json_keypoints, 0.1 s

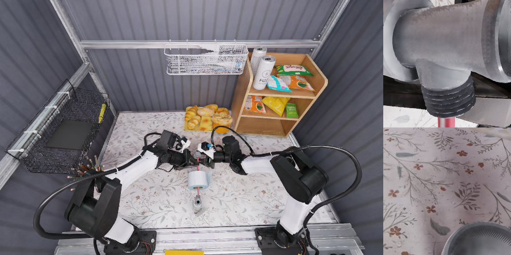R 334 28 90, 22 92 -32, 98 -21 7, 42. L 275 34 125, 2 -81 -58, -6 -58 81, 7. Camera -60 57 791, 64 -1 -77, -2 -100 -1
{"right": {"points": [307.2, -82.3, 128.9, 303.8, 34.6, 88.2, 363.8, 21.6, 92.2]}, "left": {"points": [272.4, 132.1, 194.3, 274.3, 26.6, 135.6, 276.0, 42.1, 113.9]}}

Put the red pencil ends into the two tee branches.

{"right": {"points": [308.1, -82.7, 120.3, 325.9, 29.2, 79.5, 345.4, 24.8, 80.8]}, "left": {"points": [276.9, 133.1, 187.2, 277.3, 29.5, 125.8, 277.8, 41.1, 109.5]}}
